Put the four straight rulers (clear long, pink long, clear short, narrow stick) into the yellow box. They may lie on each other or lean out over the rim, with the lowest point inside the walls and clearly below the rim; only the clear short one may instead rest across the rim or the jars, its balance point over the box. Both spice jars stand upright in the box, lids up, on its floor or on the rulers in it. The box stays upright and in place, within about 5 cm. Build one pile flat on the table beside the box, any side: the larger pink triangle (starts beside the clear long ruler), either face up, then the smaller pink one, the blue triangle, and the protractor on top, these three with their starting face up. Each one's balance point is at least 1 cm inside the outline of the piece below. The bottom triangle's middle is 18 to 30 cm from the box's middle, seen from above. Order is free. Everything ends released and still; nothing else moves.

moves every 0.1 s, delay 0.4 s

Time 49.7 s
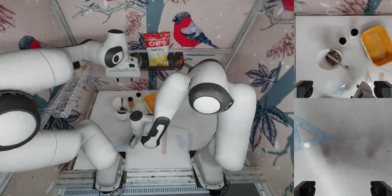C549 R482715336500600500544500590071e548573324 L464630393500600501600500502078e412563285

R487500497501482499500
R487499497501482500500
R487499497500482500500
R487499497500482499500
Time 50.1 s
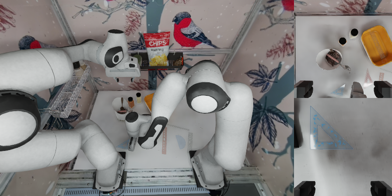C549 R476715334500600499514501599071e547575326 L464630393500600501600500502078e412563285

R486499498501482499500
R486499496501482499500
R487500496500482499500
R487500498500482500500
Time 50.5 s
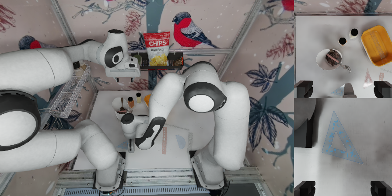C549 R470715332500600499486501599071e545577327 L464630393500600501600500502078e412563285

R488500499500483500500
R493500498501490499500
R493499499501495499500
R493499499501497500500
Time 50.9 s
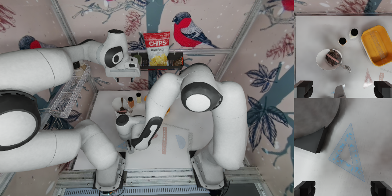C549 R465715330500600499460500592071e543579329 L464630393500600501600500502078e412563285

R493500499500497500500
R494500499
R494499499501497499500
R493499499501497499500
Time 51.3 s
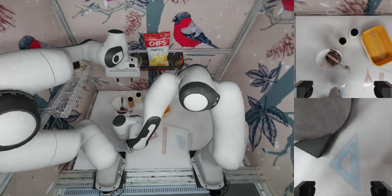C549 R461714328499600499450500587071e542580330 L464630393500600501600500502078e412563285

R495500499
R498501501
hold
hold
